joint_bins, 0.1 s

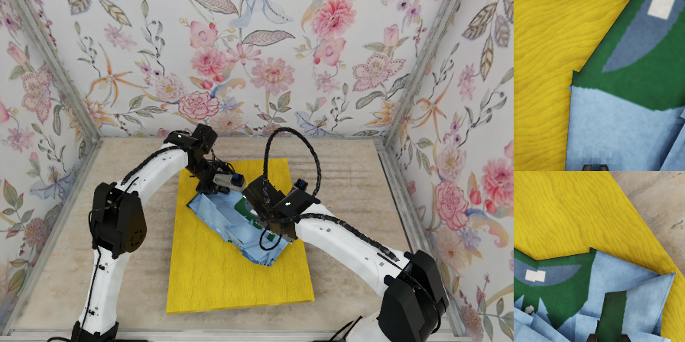R joints 43 86 72 -56 23 70, 288 -127 162, 50 -7 -86, -46 -87 -20, 12. L joints -24 133 122 -65 25 84, 434 32 99, 3 -48 -88, -93 31 -20, 5. Camera -133 -64 877, 64 0 -77, 0 -100 0

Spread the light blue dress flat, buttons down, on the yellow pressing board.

128 128 128 128 128 128 23 128 134 139 123 129 131 34
